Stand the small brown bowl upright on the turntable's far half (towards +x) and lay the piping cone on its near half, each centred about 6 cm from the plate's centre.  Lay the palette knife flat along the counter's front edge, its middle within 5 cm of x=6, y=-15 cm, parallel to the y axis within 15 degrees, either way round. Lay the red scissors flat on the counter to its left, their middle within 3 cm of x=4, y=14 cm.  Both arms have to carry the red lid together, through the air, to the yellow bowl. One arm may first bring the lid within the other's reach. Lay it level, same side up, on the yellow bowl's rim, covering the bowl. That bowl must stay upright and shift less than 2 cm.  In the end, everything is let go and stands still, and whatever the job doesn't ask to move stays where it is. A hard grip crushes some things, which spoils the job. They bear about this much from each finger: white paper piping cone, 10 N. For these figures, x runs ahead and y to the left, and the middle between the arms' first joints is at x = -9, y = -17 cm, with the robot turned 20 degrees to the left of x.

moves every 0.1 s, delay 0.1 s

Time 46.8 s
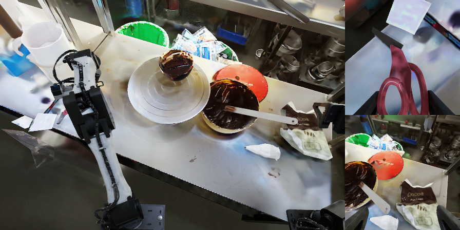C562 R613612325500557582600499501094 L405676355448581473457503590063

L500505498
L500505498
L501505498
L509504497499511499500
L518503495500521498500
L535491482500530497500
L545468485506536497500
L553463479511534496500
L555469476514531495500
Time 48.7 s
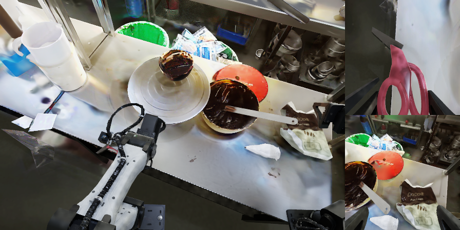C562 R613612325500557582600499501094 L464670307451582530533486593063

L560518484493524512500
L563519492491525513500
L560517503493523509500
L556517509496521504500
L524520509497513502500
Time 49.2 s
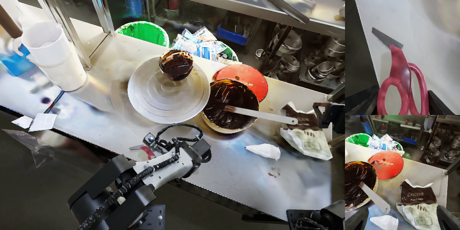C562 R613612325500557582600499501094 L493679305452579539568505573063

L499523508498507502500
L489517505498502502500
L485514501498501503500
L494507495496501500500
L500503490495500497500
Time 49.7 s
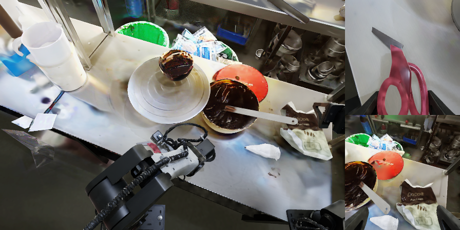C562 R613612325500557582600499501094 L493683309453577543571505570063

L500503489494500497500
L500503489494500497500
L499503490494500497500
L499503489494500497500
L499503489494500497500
L499503490494500498500
L497503492496500500500
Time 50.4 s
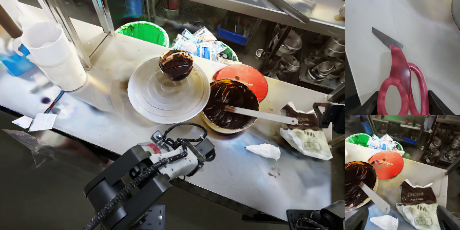C562 R613612325500557582600499501094 L494683308456580541571504570063

L496503494497500501500
L496502495
L495502495
L496502495
L496502496
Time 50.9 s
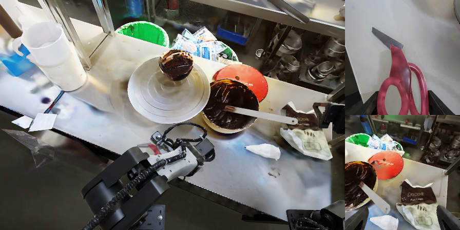C562 R613612325500557582600499501094 L494683307456581540571504570063

L496502497
L496502497
R494507499494492496500 L497502496498500502514
R488513498488485491500 L497502496498500502514
R481521499481477486487 L502492488497501502509
R479523500478473484487 L509483480498502502500
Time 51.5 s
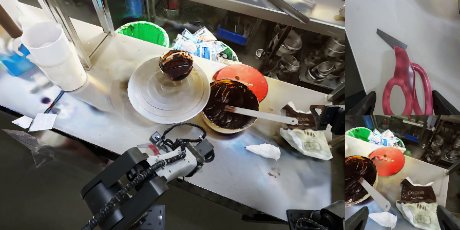C562 R611616325496564577599493511088 L493683306455580539571506570075

R478525499476470483482 L513484481500516502500
R477526498476469482488 L518486492505528499500
R478526497475469482484 L519488498503537496500
R479526496475470482489 L523490500499542496500
R479526495474470482486 L532479506495544497500
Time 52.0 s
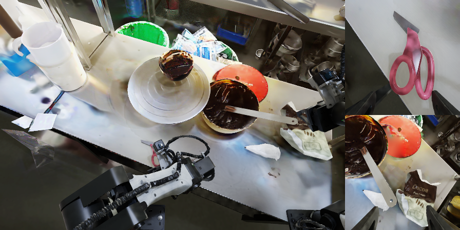C562 R603626328493585553587479546061 L493680295464582544589516542075

R479526494474470482491 L536468510492544499500
R481525494474471483492 L539462513491544499495
R483525493473471483500 L541458514491543498495
R488522494476475483500 L539462514491543496500
R492520496479478482500 L536467512490544494500
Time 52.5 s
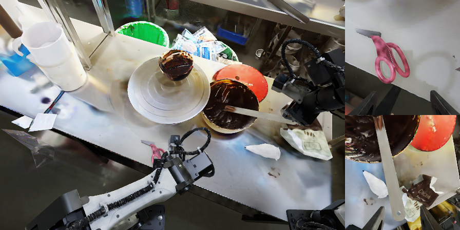C562 R595634331499596529564479574049 L500672295484590540598519495071

R495513495485485487500 L530474511490543492500
R497508496489491492500 L529476512491542489500
R501504494493496495500 L525480514492536489500
R502502494494497496500 L524483516494531489500
R502503493494498497500 L522482519499520490500
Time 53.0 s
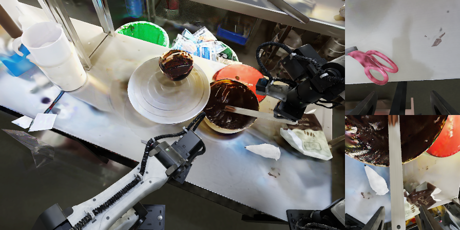C562 R591638333504598519551482584049 L503669295503598519586507449071

R502503493495498497500 L520482521504511491500
R502504493495498497500 L520480522507506491500
R502504493495498497500 L519479523509503491500
R502504493495498497500 L519480524510501491500
R502504494495499497500 L518481523510500492500
